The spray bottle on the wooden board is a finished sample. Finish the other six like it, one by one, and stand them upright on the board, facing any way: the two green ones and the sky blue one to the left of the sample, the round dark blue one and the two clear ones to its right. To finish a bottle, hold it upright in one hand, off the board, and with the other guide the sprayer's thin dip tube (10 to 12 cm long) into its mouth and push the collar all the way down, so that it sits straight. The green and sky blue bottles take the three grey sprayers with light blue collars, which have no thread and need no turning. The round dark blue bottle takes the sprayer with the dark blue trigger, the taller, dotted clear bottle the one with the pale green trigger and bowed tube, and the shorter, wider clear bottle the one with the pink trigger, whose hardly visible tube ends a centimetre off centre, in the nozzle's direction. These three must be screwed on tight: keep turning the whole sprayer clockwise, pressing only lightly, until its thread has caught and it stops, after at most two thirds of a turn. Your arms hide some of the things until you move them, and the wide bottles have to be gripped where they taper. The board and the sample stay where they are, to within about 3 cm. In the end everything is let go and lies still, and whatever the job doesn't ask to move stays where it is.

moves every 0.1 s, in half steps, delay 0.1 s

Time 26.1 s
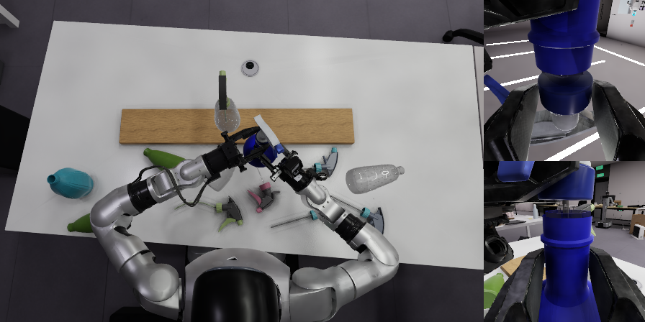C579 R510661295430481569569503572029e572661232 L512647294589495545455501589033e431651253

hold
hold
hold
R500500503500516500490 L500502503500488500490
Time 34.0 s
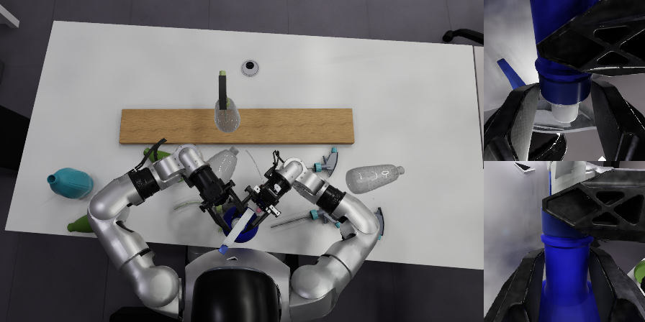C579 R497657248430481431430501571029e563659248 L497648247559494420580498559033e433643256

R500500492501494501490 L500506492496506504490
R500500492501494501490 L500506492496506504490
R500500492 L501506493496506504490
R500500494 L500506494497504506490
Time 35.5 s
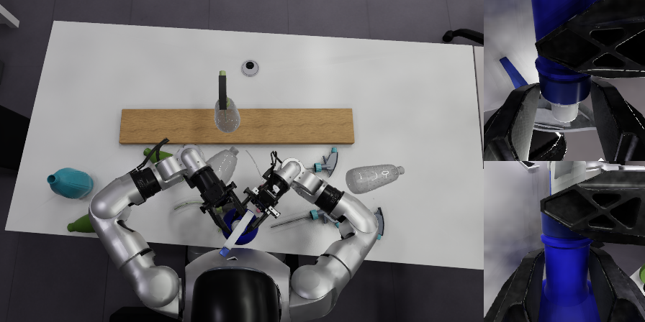C579 R497657246433482428427501568029e563659249 L497648246557493418582500557036e434643257

R497498506 L501500501501498499515
R497498506
R497498506
R499498504
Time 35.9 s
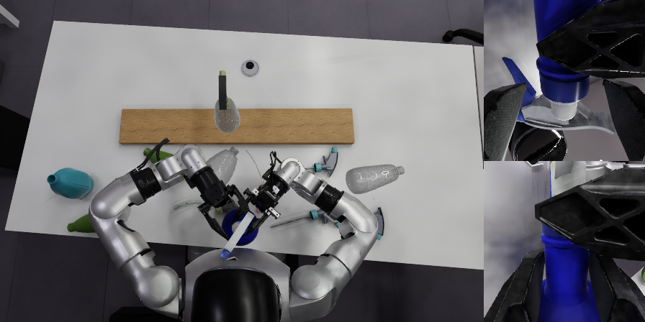C579 R497658246433483428426500568029e562659249 L497648246557494418582500557054e434643257

hold
L489500515499484499500
L476502529499468499500
L470500538499456499500
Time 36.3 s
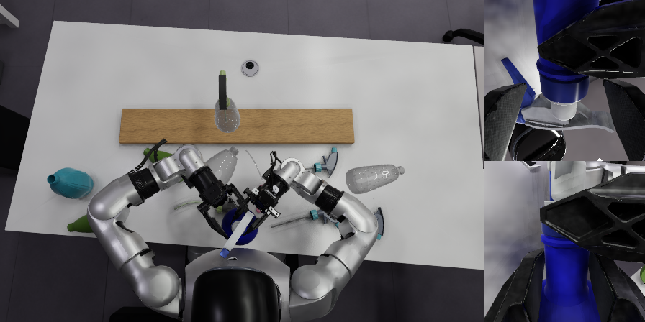C579 R497657246433482428427501568029e563659249 L496649247561494421579500561054e432643255

L473494535500456497500
R512504514500518500490 L484486529488466486500
R524508527500534500490 L491480524478474477500
R534508537501544501490 L497476524472480469500
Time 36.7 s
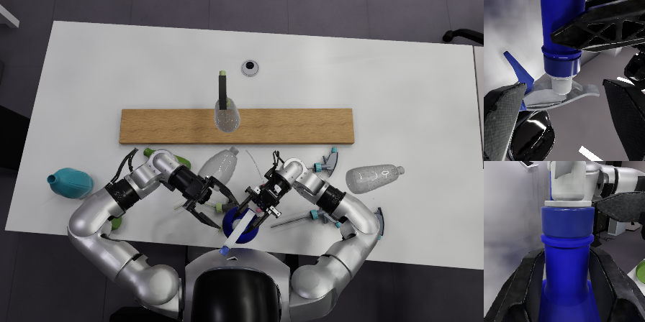C579 R498658248428483433432501573029e564659247 L491649253578489439562501579054e425643248

R534506537502542504490 L497472524473480467500
R537506540502544504490 L495472526472480466500
R537508542500544503490 L492472526472480466500
R540510548501546501490 L488472527470482464500
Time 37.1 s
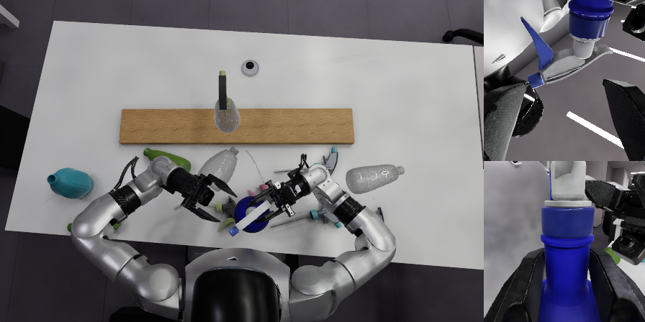C579 R505660255413482455454501589029e571657239 L490646256581466452552505585054e424648246

R540510551501546501490 L485474527472482466500
R539512555503546500490 L483476528470484464500
R538514559501546499490 L480478528470484464500
R536516564500548500490 L477478528470484464500
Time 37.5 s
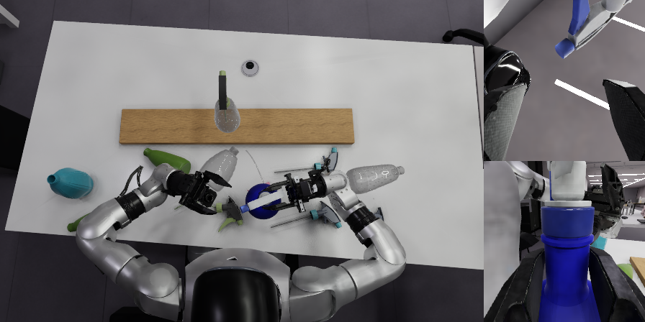C579 R512662263404482480480501598029e574656233 L488643261576443469544511589054e424653244

R538518565500548500490 L474480528473484464500
R538516565500548500490 L470482527473486464500e504540481
R539516566500548497490 L467482527473486461500e503542479
R539518566500548497490 L464484527475488463523
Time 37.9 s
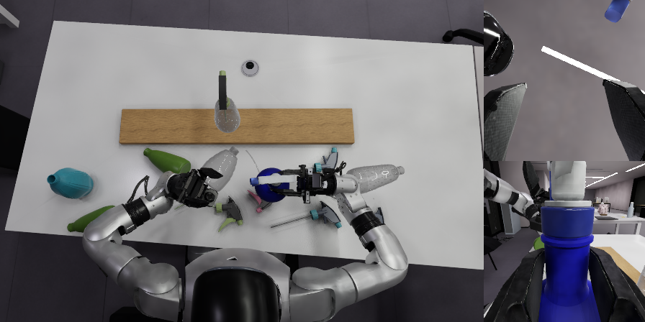C579 R518665274402482508508501600029e574656230 L484641266564424488538518591054e424659242

R541518568500548497490 L463482528475488463523
R543520565500548500490 L459488527475488463513
R545520563500546500490 L456490524474488460500
R546520562501546499490 L453494524474488460500e510538474
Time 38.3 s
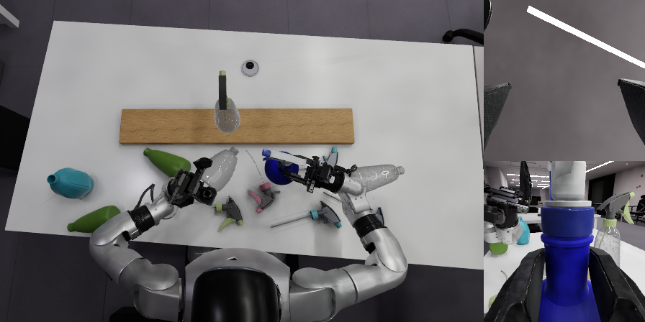C579 R525667286409481536536502593029e574657229 L478639270547412506534524591077e425664239

R546520562500546497490 L450496525476490458500e512540470
R549520559500546497490 L447498525477490460500
R550520558500546497490 L446498523480492460500
R552520556500546497490 L443502521479492458500
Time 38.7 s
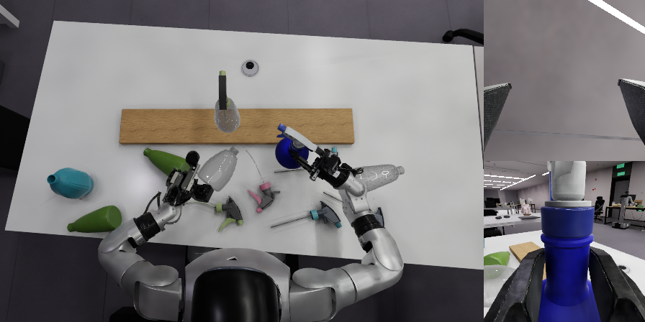C579 R533669297423480560561502579029e574660229 L469640275524406522533530589077e427671234

R553520555500546497490 L441506519479492458500e517534470
R554520553500546497490 L440510518480492457500e520536464
R556516552501546496490 L437510518481492458500
R556514549501546496490 L436512517484492458500
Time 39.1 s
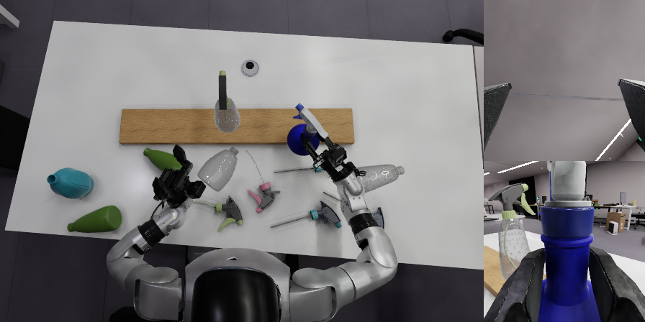C579 R542672307443481580581503559029e572663230 L459642279498407536535533588077e430676229

R556514546501546496490 L434518515483492457500
R555512543501546496490 L432524511484492455500e526528469
R557512542501546496490 L431526510486492454500e528530466
R557512539501546496490 L430528508488492454500
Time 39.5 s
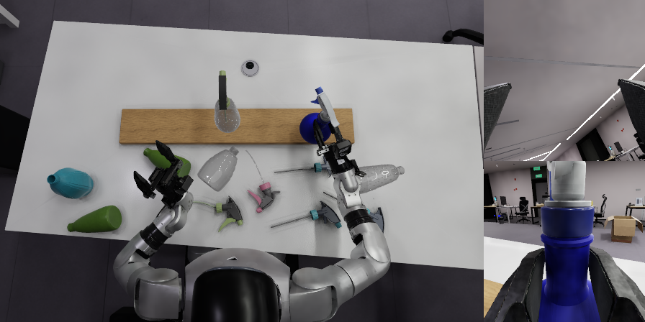C579 R551674315468481593594503533029e570665233 L448645282473415544537533587077e433679225

R557514536498544496490 L428528507488492457500
R555514532498544496490 L428538504490492455500
R554514531498546496490 L431542501491492454500e530520476
R549518526498546496490 L431544498494490454500e537524477
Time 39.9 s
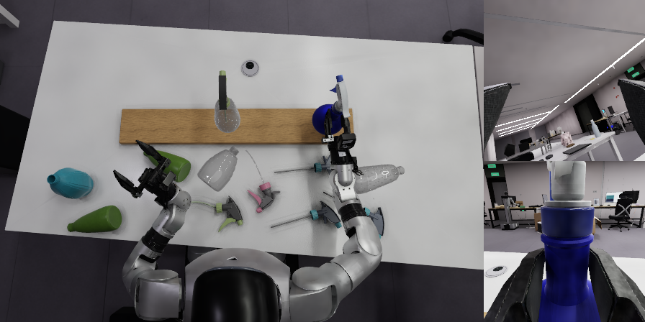C579 R561676321495481598600504505029e566667236 L435651283448428547539529587077e436682221

R548520522497546494490 L430548496494488456500
R534530513495532493490 L437544494496490461500
R519534506497516494490 L449542493497492465500
R511534502498506493490 L460536493497494470500
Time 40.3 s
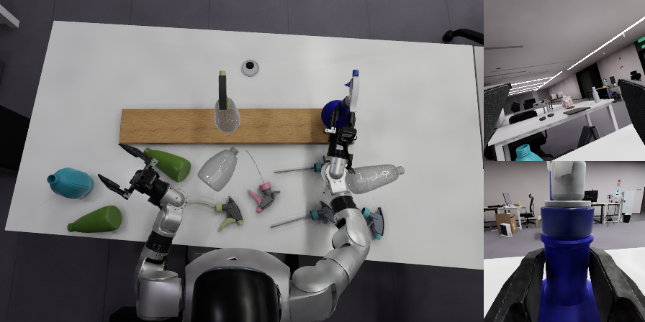C579 R568680325520482596598504481029e562670241 L423658282428446544538522590077e442685219

R504516501500502494490 L479524497499496480500e522510493
R501508501 L484520496498498485500e522510493
R496504502 L487518496501498487500
R496506502 L488514495501498490500
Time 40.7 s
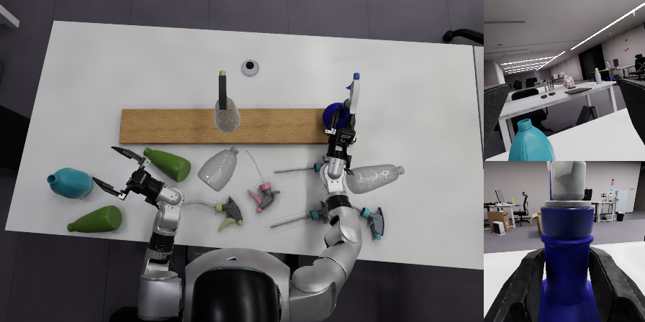C579 R570684325523483596597503478029e558672242 L418663282420457541537518591077e445687218

R493504502 L493516496501498490500
R492504500 L496514499501500490500
R490502502 L496512499501500490500
R490502502 L496512499501500490500
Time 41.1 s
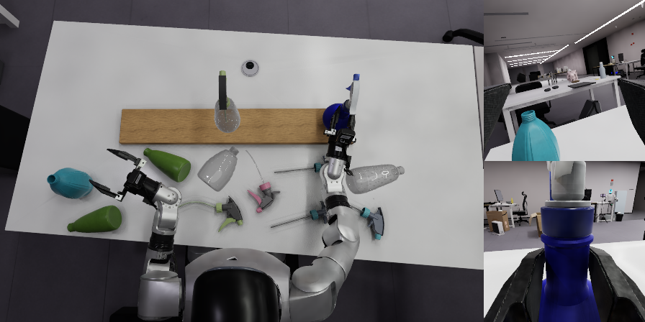C579 R570685325523483596597502477029e557673243 L415665281416461538534517592077e445687218

R490504502 L496512499501500490500
R490502502 L501508501501502493500
R490502502 L507504501e513504498
R490502502498496496490 L511500502e511504497
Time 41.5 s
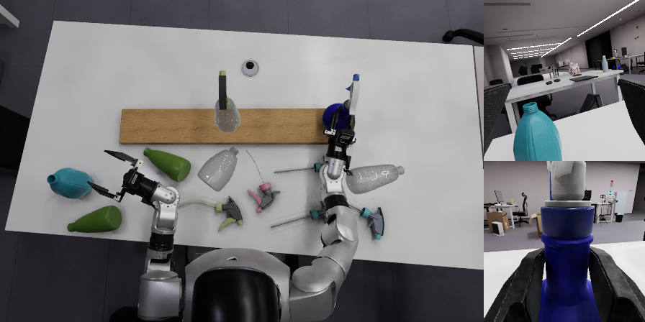C579 R570685325523482596597502477029e557673243 L413667280414465536533515593077e446687218

R490502502498496496490 L511496502
R492502500 L510494501
R494502500 L511494502
R496502502 L511496502
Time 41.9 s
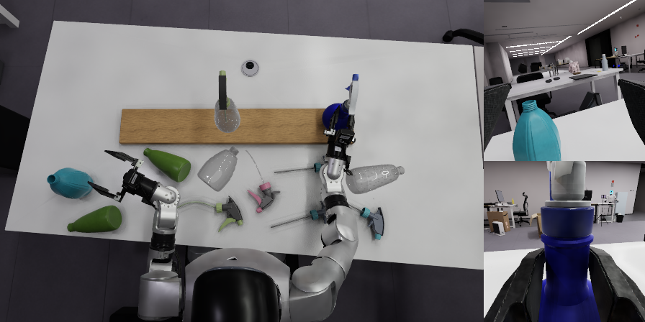C579 R570685325522482596598502478029e557673243 L413667280413466537534515593077e447688218

L507498501
hold
hold
hold
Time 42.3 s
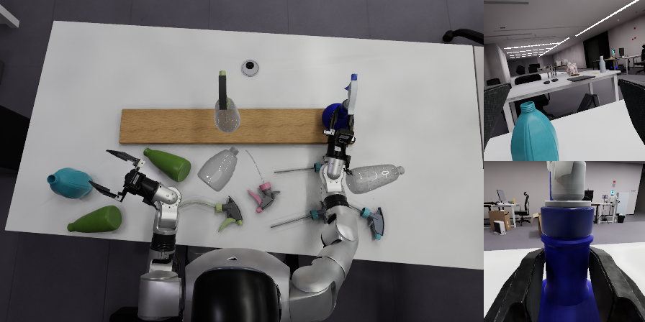C579 R569685325521482596598501479029e557673243 L414667281414465538535514593077e447688218

hold
R500502500500500500528 L480522492499492486500
R500502500500500500528 L460542487500486470500
R495496479500500500523 L444560481500478459500
R490486458501500501505 L443564480501476457500
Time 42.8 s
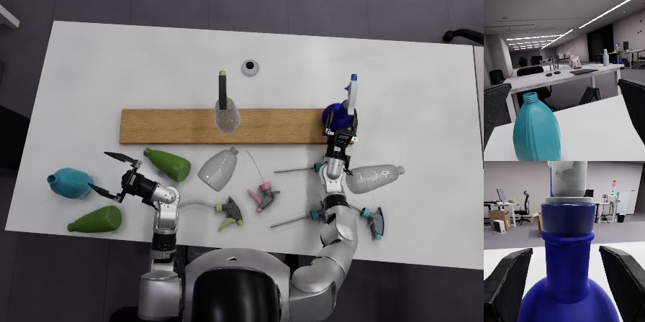C579 R569685325522482596598501478052e557673242 L411670279410473534532511594077e449688219

R478480444507506501500 L445564477501474457500
R467476445514512505500 L450566475501474457500
R467474462521524506500 L454564473501474457500
R475472477526534508500 L457566473501472457500
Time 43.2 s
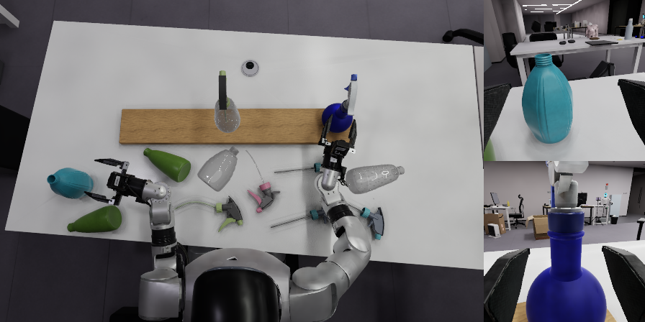C579 R566683316527479594596503473055e562672237 L403680276402496520520503598077e451688221

R480474487526540508500 L472544483499482472500
R487472485524542506500 L487526491499490486500e513500512
R491470483524544506500 L497510497e514502505
R491472483521544506500
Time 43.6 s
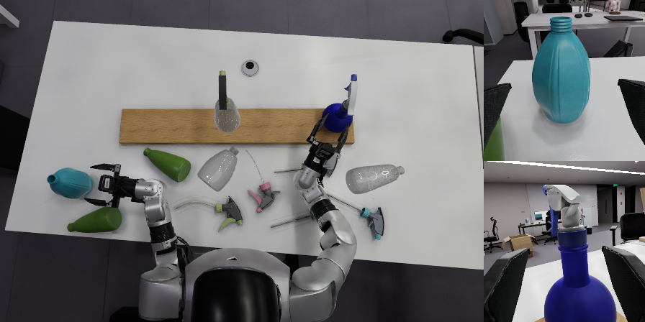C579 R561679314549468581587513453055e555676241 L399687273401511510510501600077e453688224

R492470485517546508500 L497496503
R495468485516546509500 L502498504
R500466492512546514500e445498530 L502500504
R507464498506544517500e445490533
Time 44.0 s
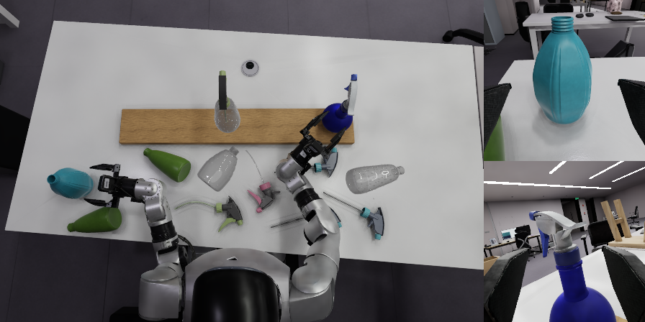C579 R559673312570464562571524434055e546676247 L398687273401510509509501600077e454688225

R523460508498544523500
R532454516495540526500
R536464514489536533489
R540474513484532537489
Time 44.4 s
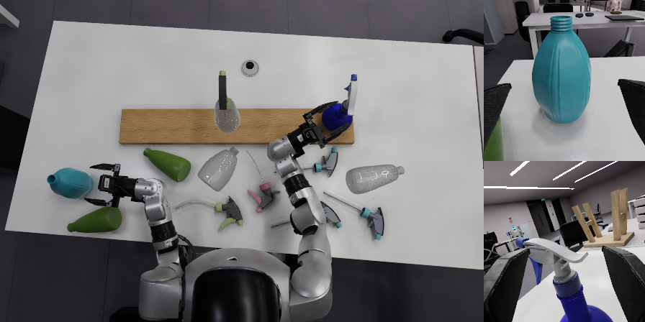C579 R561665314587473542549532419053e539672254 L398687273401511509509501600077e454688225

R543480507483528539494e484466526
R545482504483526539500e485464525
R549486497483522539500
R554484495483520539500
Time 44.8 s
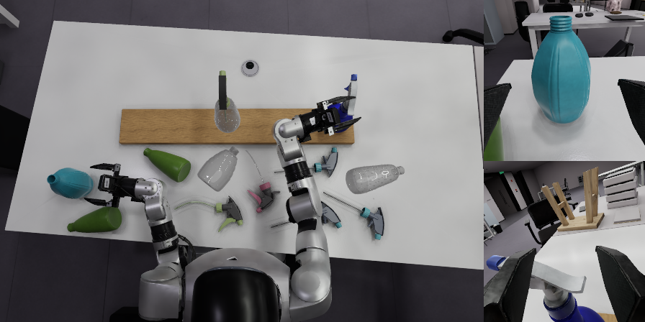C579 R569661316596498527526532409045e537665259 L398687273401511509510501600077e454688225

R555496488483518542500
R553502484482516543500
R557512477483514545500
R557516471486512544500e520478505
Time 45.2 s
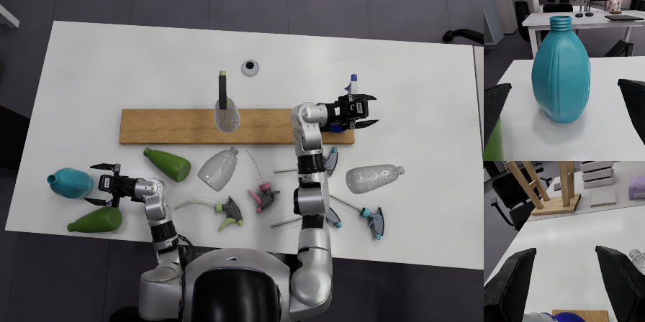C579 R579661313596524514507526404045e540658261 L398687273401511509510501600077e454688225

R557524465490512546500e521488501
R557526460493512543500
R539512473497508527500
R531518472500506527500
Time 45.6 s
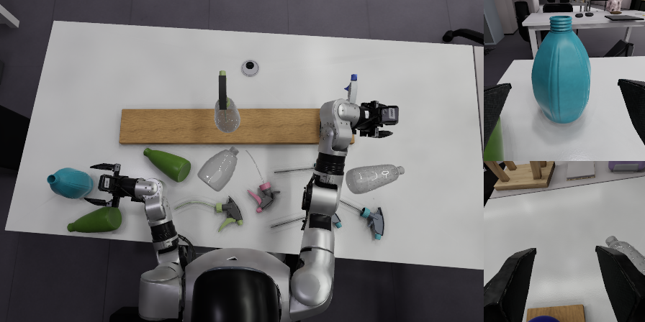C579 R590665307587549503493518402045e544656261 L398687273401511509510501600077e454688225

R531528466500506530500
R533524465502506527500
R528528461502508527500
R528536455504508528500
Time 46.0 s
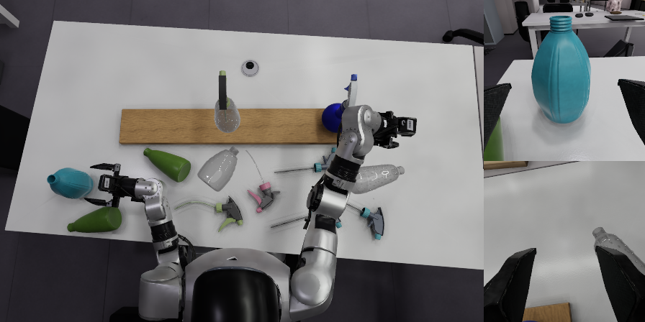C579 R595671301577564499486515402045e547656260 L398687273401511509510501600077e454688225

R528536455502508527500
R524536451504510525500
R519538447505510527500
R518540446505510524500
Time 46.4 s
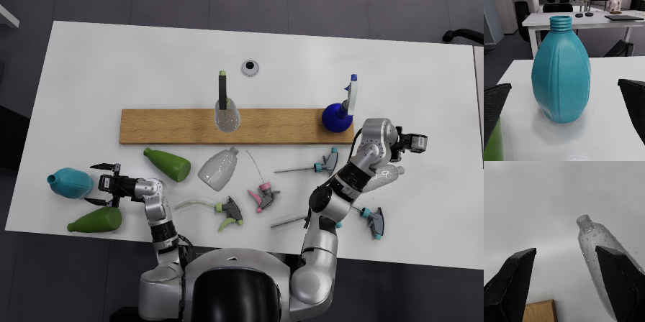C579 R599679293563577496478513403045e549659258 L398687273401511509510501600077e454688225

R509542443507510525500
R502542442508510527500
R499538445507510525500
R493534439505510524500
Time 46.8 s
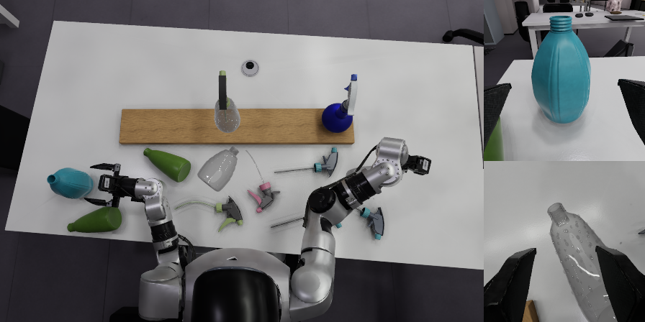C579 R600688283547588495469512406045e548662257 L398687273401511509510501600077e454688225

R485532434505510527500
R482526440505508524500
R479520437504510525500
R472514439502508524500
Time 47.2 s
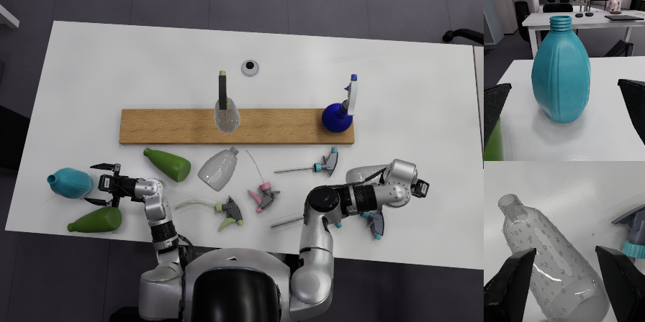C579 R597694272530595496460509409045e547662258 L398687273401511509510501600077e454688225

R471510443501508523500
R486504457499504513500
R487500467500502508500
R486496474500500506500
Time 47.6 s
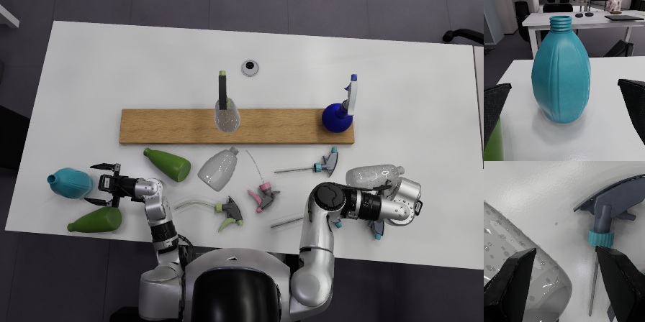C579 R591697263515599496454503411045e546658260 L398687273401511509510501600077e454688225

R486492476500500506500
R492492479499500504500 Le510502501
R498492482500500503500 Le510502501
R499492486499500501500e506478505
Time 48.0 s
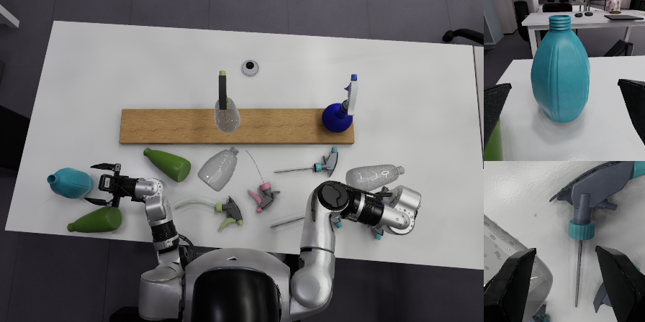C579 R588698259507600497453501412045e547656261 L399687273401511510510501600077e454688225

R501490487500500500500e506478505
R498490485497500500500
R501492484499500499500
R507490490
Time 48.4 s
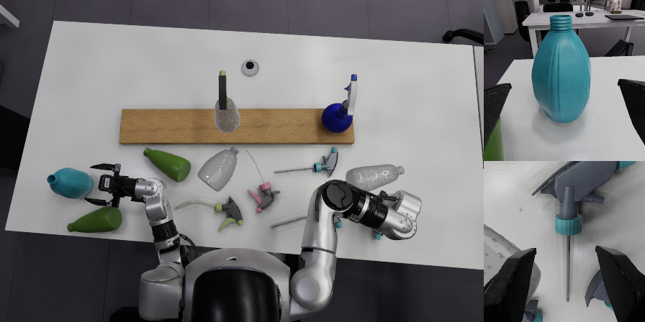C579 R585699257502600497452498412045e548653261 L398687273401511509509501600077e455689225

R513490495
R514488499498498493500
R514488499500498492500
R516488501500498492500
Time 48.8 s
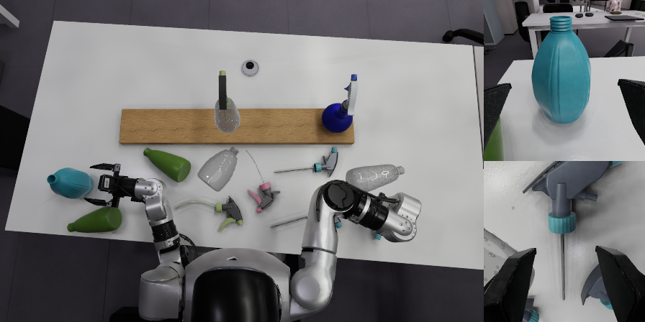C579 R584699256500600497452498412045e548653261 L398687273401510509510501600077e455689225

R516488501500498492500
R514490502500500492500
R510492501
R506496503
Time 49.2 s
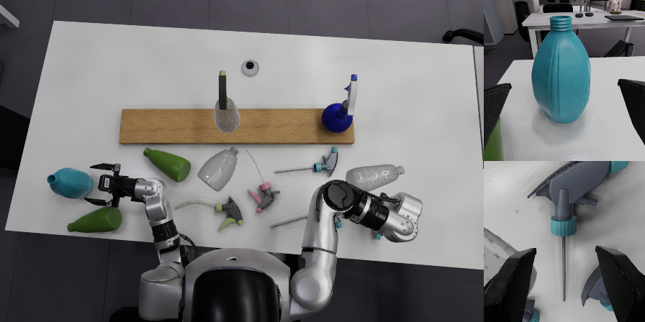C579 R586698256503600497453498412045e548652261 L398687273401511509510501600077e455689225

hold
hold
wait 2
R504524496500500503500 L472500501
R510548493 L443500502500500497500
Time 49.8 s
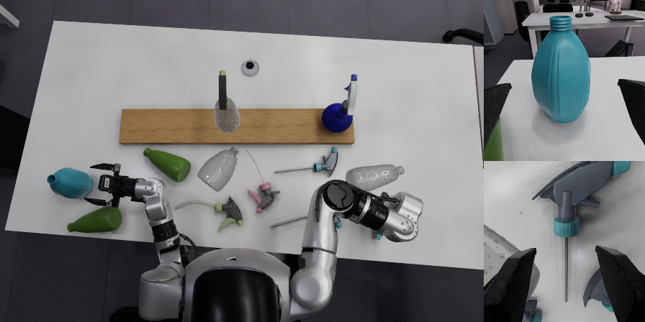C579 R586698256504600497452499412045e548653261 L398687273401510509510501600077e454688225

R508562497 L429506503
R506558503 L431512501
R500548506 L435514502
R500538503 L438512502
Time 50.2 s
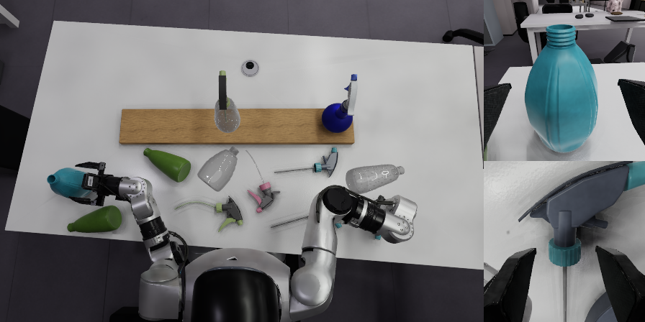C579 R588707254504600496453498412045e549660258 L387686274401511510510501600077e449687227

R499522504e503504497 L446516502
R500510503e504494501 L453518500
R496504496 L466522498
R497502494 L477524498
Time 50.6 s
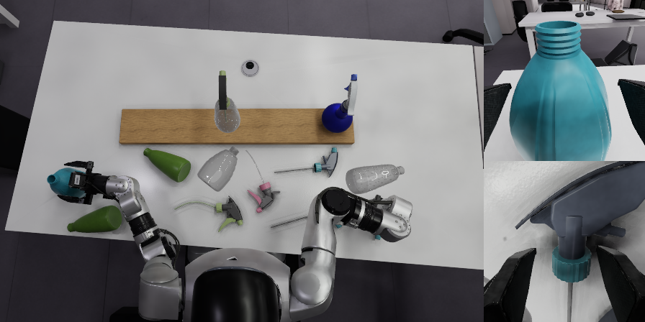C579 R588711255504600498453500412045e549661257 L379689275401511510510501599077e445685230

R497500497500500503460 L487518496501500499460
R497500497500500503460 L491506497503500500460
R499502499500500503469 L494502497500500500460
R499502499500500500473 L493502496500498500460
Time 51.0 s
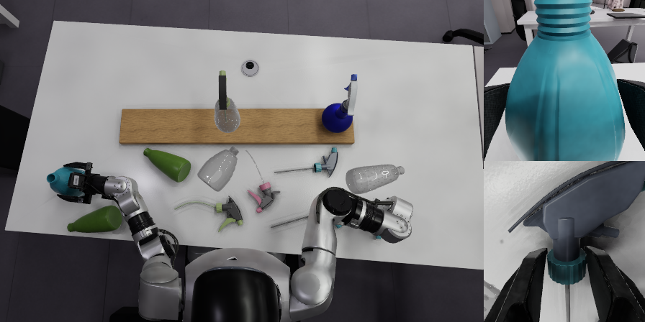C579 R588711255503600497452499412028e549661257 L377691275401511510510501599073e444684231

R500500500500500500473 L493502496500498500460
R500500500500500500473 L496502496
R499476504 L499482499
R499452507 L501464501
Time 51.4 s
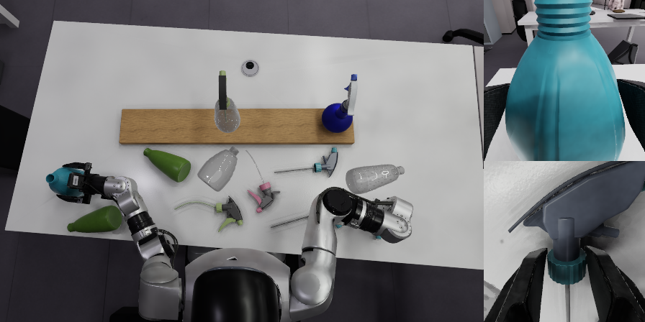C579 R588711255503600498453499412028e549660258 L377691275401511510510501599073e444684231

R502432521503498491490 L512460508501506501490
R508430529504496481490 L517464513503514503490
R507432537505494477490 L522474518504518504490
R510436548509492473490 L529480527504522504490
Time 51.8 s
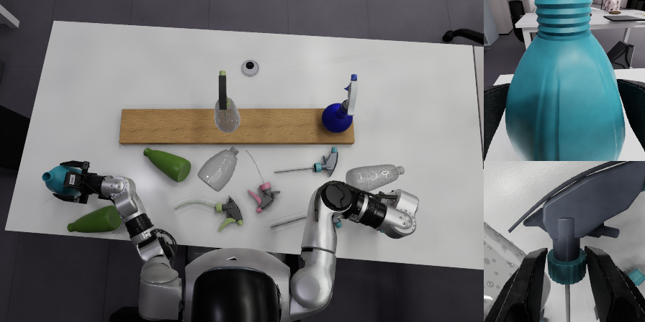C579 R588700260508600501454504411028e547654261 L378686276402511513514500599073e444685229

R512440558513490471490 L537484531504524504490
R512448555515490473490 L535488530504524504490
R514452565520490470490 L539488531506526503490
R514454573524486468490 L545488534506530503490
